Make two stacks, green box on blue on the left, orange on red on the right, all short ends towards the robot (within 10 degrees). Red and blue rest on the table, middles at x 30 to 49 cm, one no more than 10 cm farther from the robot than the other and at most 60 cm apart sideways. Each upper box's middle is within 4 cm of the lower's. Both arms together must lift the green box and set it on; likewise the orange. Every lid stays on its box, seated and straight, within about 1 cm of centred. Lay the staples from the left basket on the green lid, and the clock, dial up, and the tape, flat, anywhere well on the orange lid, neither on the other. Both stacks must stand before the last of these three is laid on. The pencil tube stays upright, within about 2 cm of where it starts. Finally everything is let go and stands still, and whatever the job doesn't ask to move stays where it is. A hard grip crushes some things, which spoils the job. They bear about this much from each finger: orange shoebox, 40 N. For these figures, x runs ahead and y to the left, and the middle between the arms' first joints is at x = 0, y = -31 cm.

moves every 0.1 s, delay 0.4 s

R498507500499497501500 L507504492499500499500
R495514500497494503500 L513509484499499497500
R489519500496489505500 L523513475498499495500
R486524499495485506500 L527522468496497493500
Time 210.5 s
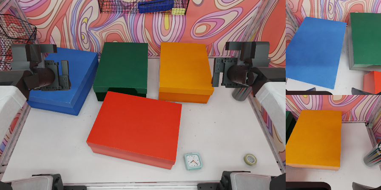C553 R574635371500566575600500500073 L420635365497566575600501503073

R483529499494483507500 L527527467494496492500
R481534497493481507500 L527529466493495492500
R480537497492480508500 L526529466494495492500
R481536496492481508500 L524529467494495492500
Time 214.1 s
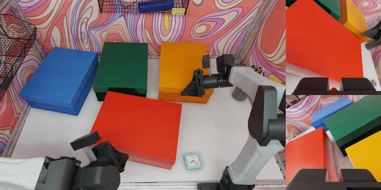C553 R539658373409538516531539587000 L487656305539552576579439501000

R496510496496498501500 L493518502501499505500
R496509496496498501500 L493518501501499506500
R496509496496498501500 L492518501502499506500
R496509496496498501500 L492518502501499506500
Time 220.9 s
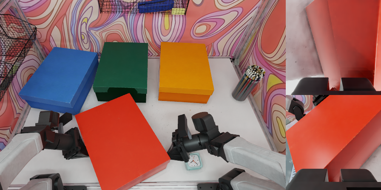C553 R520680310412548496518542589000 L447683315556579524578440515001

R502516478493501496500 L508490507514516489500
R504516482493501496500 L509490505510512490500
R506516484493500496500 L510490503506508491500
R506516485493500496500 L510490502504505491500
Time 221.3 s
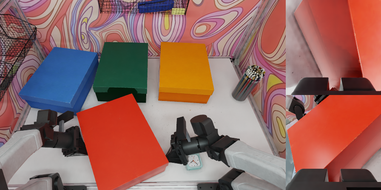C553 R518680307412548496518542589000 L446683317561575525578437498001

R506516485494499496500 L510490501502503491500
R506516485494499496500 L510490501501502491500
R506516485494499496500 L510490501501501491500
R507516486494499496500 L510490501501501491500
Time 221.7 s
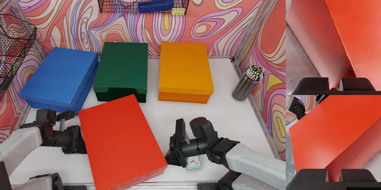C553 R518680306412548496520542588000 L446683317564573524577437486001

R507516486494499496500 L510490501501501491500
R506516486494499496500 L510490501501501491500
R506516486494499496500 L510490501501501491500
R507516486494499496500 L510490501501501491500
R507516486494499496500 L510490501500501492500
R506516486494499496500 L510491500500501492500
R506516486494499496500 L509492500500501493496
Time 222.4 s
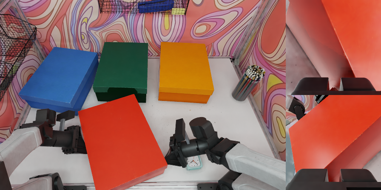C553 R518680306412548496520543588000 L446683318565572525576437485001

R507516486494498496500 L505494502501501495500
R507516486494498496500 L501496504502502498500
R510517487493499495500 L498498503502501500500
R512518488493499495500 L494500501501501503500
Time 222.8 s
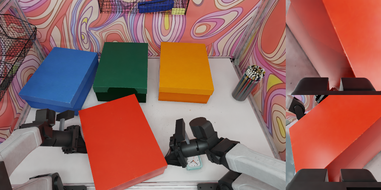C553 R518680306412548496520543588000 L446682318565571525576436485000

R515513495495500496500 L487501498500500504500
R517506502498500498500 L479502496500500505500
R518503504499503495500 L478504497501500506500
R515498505501505493500 L480506497502502506500
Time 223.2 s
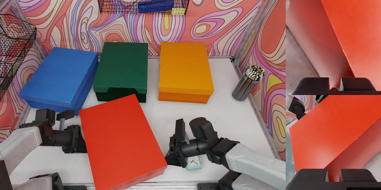C553 R519681305413550495521545587000 L446682318567570525574435484000

R513494506502511490500 L486506498501503506500
R514494509502517487500 L489505499501502506500
R517496510500521485505 L491505499500502506500
R518497509498523484505 L491505498499501506500
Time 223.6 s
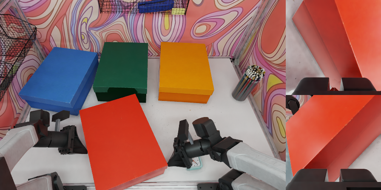C553 R524681305416555497527546585000 L443681317567570527574435485000

R519498509498525483510 L492504499499500506500
R520497509498526483510 L492504499498500505500
R522496509498527483520 L492504498498500505500
R523497509499527483513 L492504498498500505500
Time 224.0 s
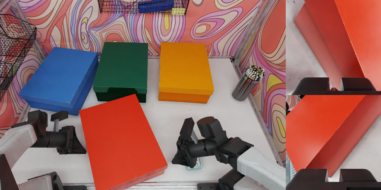C553 R528678307423563511544540580000 L442681317567569527574435482000

R523497509500526484523 L492505498498500505500
R524497509500526484514 L492505498498500506500
R525497508500526484523 L492505498498499506500
R525497508500526484513 L492505498498499505500
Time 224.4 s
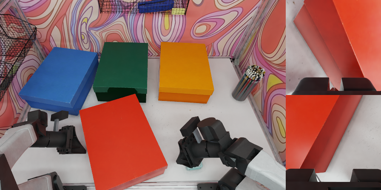C553 R534675308441576526569531566030 L442681317567569527574435482000

R525496507500526484521 L492505498498500505500
R526494507501526484511 L492505497498500505500
R526494506502527484511 L492505498498500505500
R526493506503527484500 L492505498498499506500
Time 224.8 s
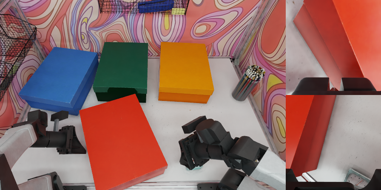C553 R540673308457583536583521551058 L442681317567569527574435482000

R522502505503522488500 L492505498498499506500
R516510505503516491500 L492505497498499506500
R514516501501511493500 L492505497498500506500
R514519497499507493500 L492505497498500506500
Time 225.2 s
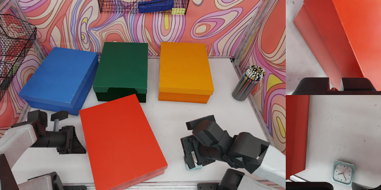C553 R548670309483589543596505528073 L442681317567569527574435482000

R514521495498505493500 L492505497498500506500
R510521496498503494500 L493504498498500505500
R505520498499502496500 L495503499499500504500
R503519499500502497500 L496503500500500503500
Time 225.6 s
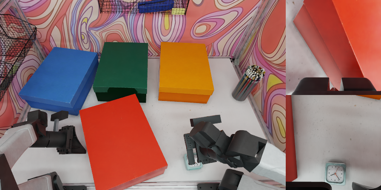C553 R550671311490587548598502518073 L442681317567569527574435482000

R504520498499501498500 L498502500
R506519498499501497500 L498501500
R508517496498501495500 L498501500
R509515495497501495500 L497502500
